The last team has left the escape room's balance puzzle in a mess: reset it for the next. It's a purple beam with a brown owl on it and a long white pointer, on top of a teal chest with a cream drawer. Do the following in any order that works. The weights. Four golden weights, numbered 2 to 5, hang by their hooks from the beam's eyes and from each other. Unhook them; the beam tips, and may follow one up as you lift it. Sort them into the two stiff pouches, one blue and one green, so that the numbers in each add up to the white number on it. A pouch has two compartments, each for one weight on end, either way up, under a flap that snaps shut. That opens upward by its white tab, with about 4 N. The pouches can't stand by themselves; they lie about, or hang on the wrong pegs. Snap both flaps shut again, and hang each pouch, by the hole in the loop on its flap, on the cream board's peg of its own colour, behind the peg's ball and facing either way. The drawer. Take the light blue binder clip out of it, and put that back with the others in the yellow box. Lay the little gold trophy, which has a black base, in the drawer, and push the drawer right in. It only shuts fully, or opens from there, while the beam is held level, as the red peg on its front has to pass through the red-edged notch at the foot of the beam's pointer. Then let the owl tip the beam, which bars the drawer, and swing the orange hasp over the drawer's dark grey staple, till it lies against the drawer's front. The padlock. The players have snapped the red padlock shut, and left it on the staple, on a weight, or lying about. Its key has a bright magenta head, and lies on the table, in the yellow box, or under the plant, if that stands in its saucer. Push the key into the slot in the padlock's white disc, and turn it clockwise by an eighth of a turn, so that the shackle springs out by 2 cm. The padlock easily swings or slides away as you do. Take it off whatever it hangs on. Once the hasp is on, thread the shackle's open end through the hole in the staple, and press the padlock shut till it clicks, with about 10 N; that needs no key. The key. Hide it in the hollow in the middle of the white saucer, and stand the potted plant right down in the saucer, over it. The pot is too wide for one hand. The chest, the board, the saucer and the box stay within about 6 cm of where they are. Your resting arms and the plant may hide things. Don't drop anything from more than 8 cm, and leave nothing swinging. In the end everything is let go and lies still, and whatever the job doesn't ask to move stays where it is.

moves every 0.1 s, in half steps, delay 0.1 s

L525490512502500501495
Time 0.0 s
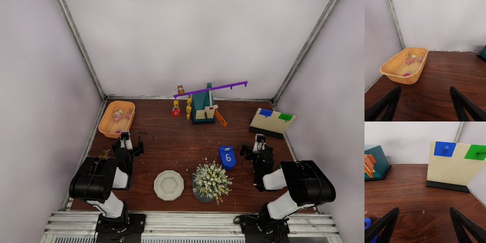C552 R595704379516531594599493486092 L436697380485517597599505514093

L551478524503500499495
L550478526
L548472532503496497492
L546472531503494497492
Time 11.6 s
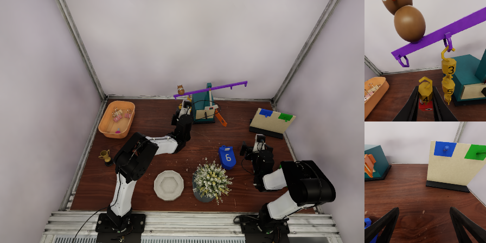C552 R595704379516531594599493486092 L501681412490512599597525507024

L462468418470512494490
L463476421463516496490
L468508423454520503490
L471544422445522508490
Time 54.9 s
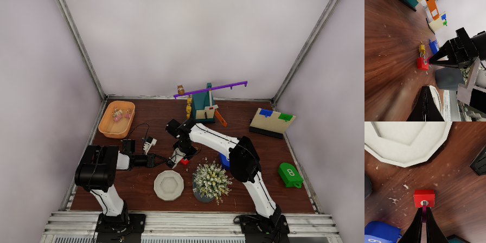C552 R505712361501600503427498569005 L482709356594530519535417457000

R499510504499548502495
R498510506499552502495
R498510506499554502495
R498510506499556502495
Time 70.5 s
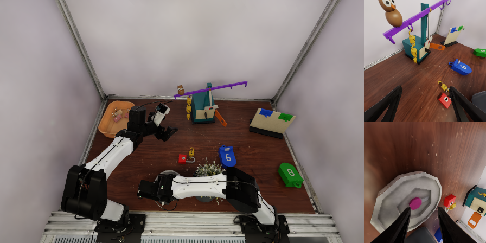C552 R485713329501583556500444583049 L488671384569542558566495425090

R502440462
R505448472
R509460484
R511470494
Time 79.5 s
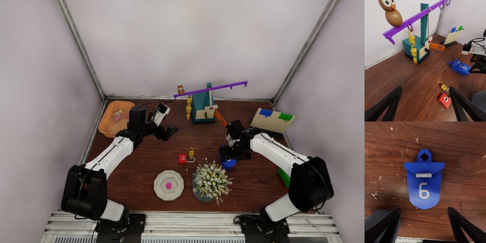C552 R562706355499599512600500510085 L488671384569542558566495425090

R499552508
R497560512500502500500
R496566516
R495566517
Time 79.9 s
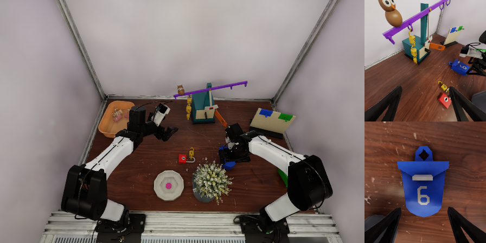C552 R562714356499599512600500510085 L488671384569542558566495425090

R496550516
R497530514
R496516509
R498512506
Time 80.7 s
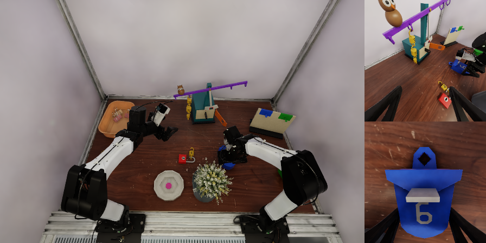C552 R562719358499599514600500510077 L488671384569542558566495425090

R501510498496502500482
R501504498498502499482
R501504498498502499482
R501504498498502499491
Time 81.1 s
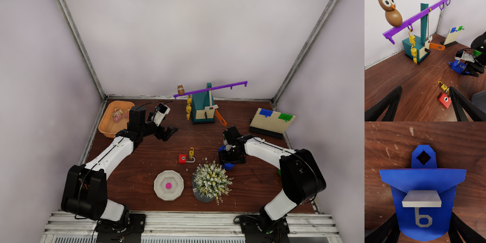C552 R562720358499599514600500509070 L488671384569542558566495425090

R501504498498502499491
R501490498498500499491
R501474498
R499460497
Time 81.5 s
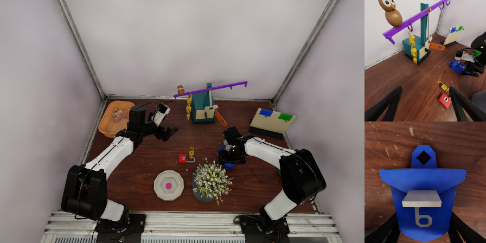C552 R562719358499599513600500509070 L488671384569542558566495425090

R499444502
R497450507
R497458507506500502490
R498466506506500502490
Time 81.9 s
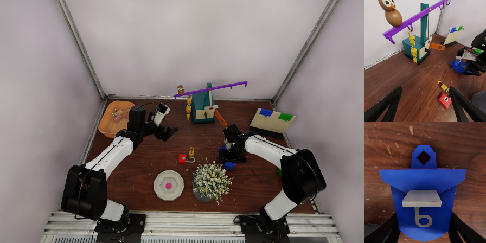C552 R562717357500600510600499509070 L488671384569542558566495425090

R497468507507500503490
R496468511509498504490
R495468513509498504490
R495470513509498504490
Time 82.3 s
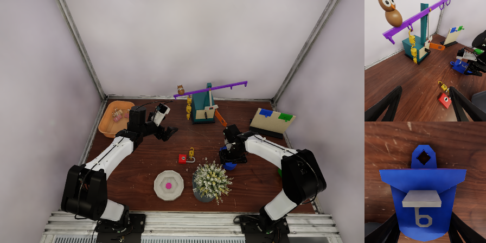C552 R562716356501600509600498508070 L488671384569542558566495425090

R496478511507498503490
R498490506
hold
hold
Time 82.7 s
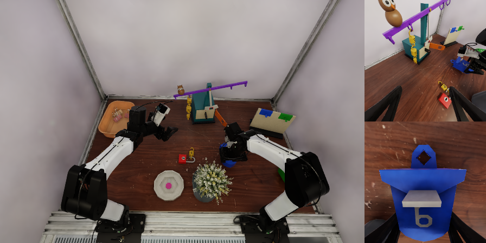C552 R562713357499599513600500508070 L488671384569542558566495425090

hold
hold
R495488507514496503490
R490474513525494508490
R486460520539490511490
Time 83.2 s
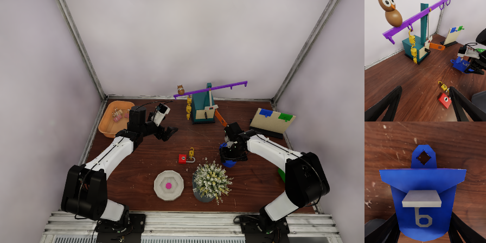C552 R561711358498599517600501509070 L488671384569542558566495425090

R484458524546488514490
R481460527549486513490
R477460532551486514490
R473456536553486513490
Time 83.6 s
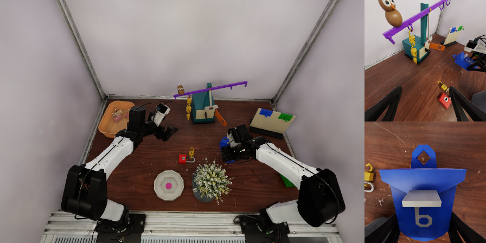C552 R560705360490593535599505514070 L488671384569542558566495425090

R474452539555486513490
R473448541557486514490
R472442543559486515490
R470440542559486515490 L530494495499504497500
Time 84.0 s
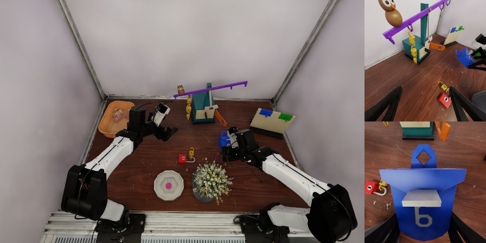C552 R558698364480580557597508524070 L488671384569542558566495425090

R470438542559486515490 L559486491496508494500
R473448536549488513490 L559484491496508494500
R473448535544490513490 L566474496499506493500
R472446532543490515490 L567468499499502491500
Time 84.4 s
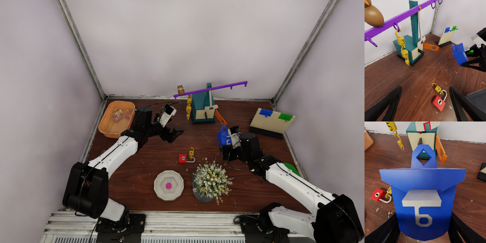C552 R556693367474567569595506529070 L496671381573543553562491422090

R474446528545488516490 L579466497497504490500
R474442526547488517490 L583464497498504488500
R474438526547488517490 L582464500496504488500
R474434528549488517490 L579464501496504488500
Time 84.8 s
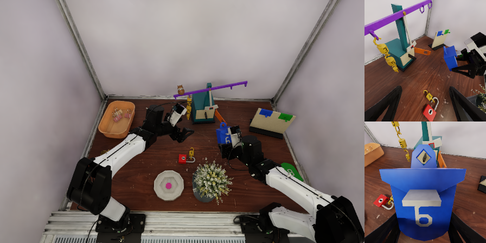C552 R554690370468555577594506535070 L509668379578541547557487419090

R474430526549488517490 L582464500496504488500
R475432525550488516490 L578464499498504488500
R480438522546490514490 L572466498498502488500
R484450519538492513490 L558470501499500491500
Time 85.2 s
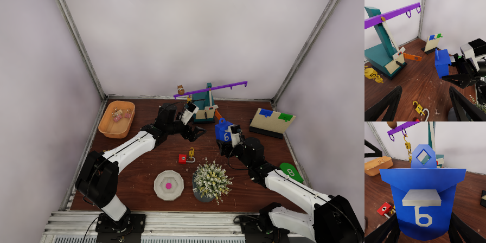C552 R551683373461538584591504540070 L522665377582538542551481416090

R486456514534492511490 L545472505499500491500
R487458512530492512490 L538474507501498492500
R490464509528494511490 L535476505500498494500
R491468507524494510490 L531478504502500494500
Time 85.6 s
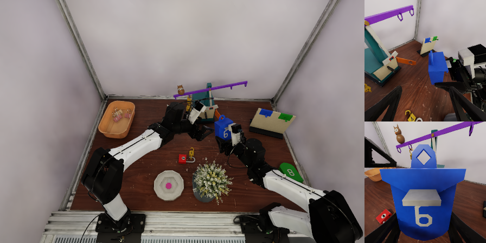C552 R549679375457527586590503544070 L529663376584537539549478415090

R491472505522496509490 L526478504
R492474503520496508490 L524482505
R493476501519496507490 L524482505501498496500
R493480501517496505490 L525482503502498494500
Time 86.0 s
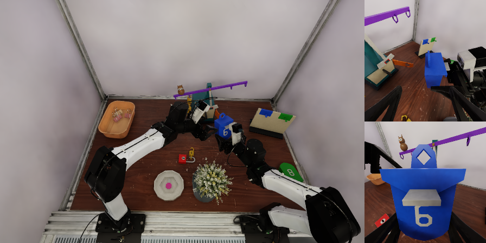C552 R548677376456520587589502545070 L533662376585536538547477415090

R495482502517496505490 L522484504
R496486500515496506490 L515484506
R496488499511498504490 L510484506
R497488497509498504490 L508482507
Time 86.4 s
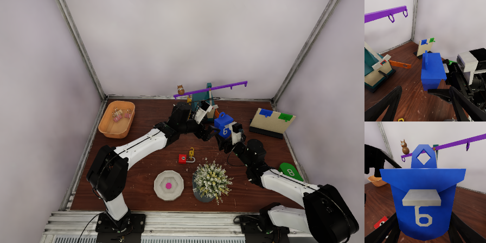C552 R548675377454517587589501546070 L535662375586535537547476415090

R497490497509498504490 L506484507
R497490497509498504490 L506484507
R497490497509498504490 L506484507
R498490499507498503490 L506486507
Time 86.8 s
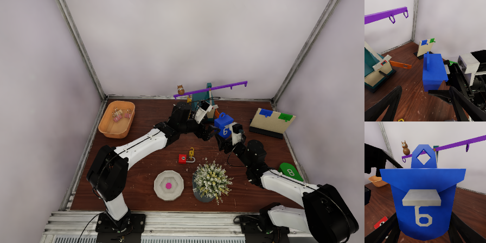C552 R548675377454515587589501546070 L536661376586535538547476415090

R499490502506500502490 L505490504
R498492499 L501498503
R500498500
hold
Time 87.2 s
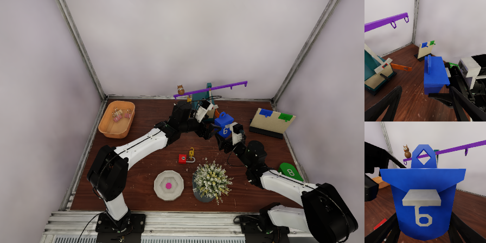C552 R548674377453512588588500547070 L536659376586533539548477415090

R504502501
R502504501
R502504501
R500504500
hold
hold
R502504501
R502504501
R502504501
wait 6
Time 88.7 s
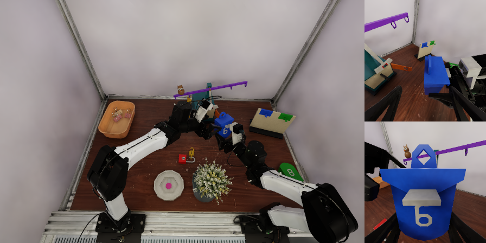C552 R548674377453512588588500547070 L536659376586533539548477415090

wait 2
L514516503
L529528509
L542534514
L547528517501500503500
L541494521
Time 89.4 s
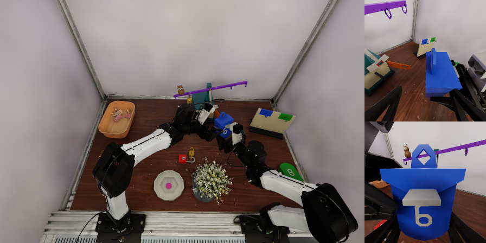C552 R548674377453512588588500547070 L540667377585536537547476415090

L534464522509498495500
R500496500 L521450517506498496500
R500494500 L511450515
L507448514
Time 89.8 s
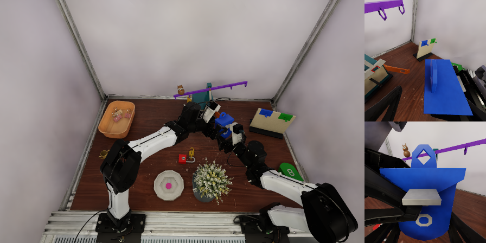C552 R548674377455512588589500546070 L545665380585536537547476415090

L505436515506498496500
R494502498 L503440514507498494500
R493504497 L504444512510498491500
R493504497 L504454510509498493500
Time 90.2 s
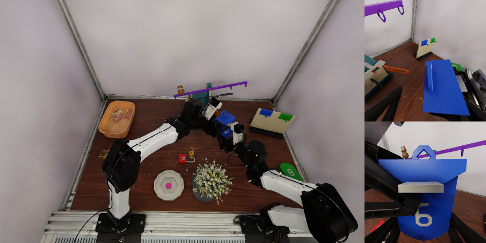C552 R549674377456512589589500545070 L546661381585537537547476415090

R493500497 L501470507507498494500
R494496498 L500454517506498496500
R494496498 L496436526506498496500
R496494499 L494434532506498496500
